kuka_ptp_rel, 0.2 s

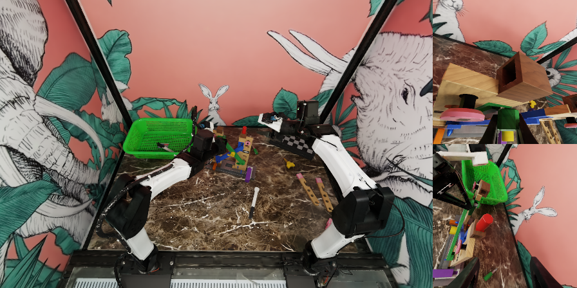R joints 8 95 91 -31 -42 -61, 438 -129 328, 52 75 -42, 80 -25 54, 56. L joints -32 97 67 6 1 -41, 433 21 230, 75 -52 -40, -20 -76 61, 20. Camera -122 54 879, 64 0 -77, 1 -100 1

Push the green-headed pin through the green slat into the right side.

R: GRIP(56.4)
L: PTP_REL {A1 0.76, A2 -0.29, A3 -0.24, A4 -0.11, A5 0.69, A6 0.28}
L: GRIP(0.0)
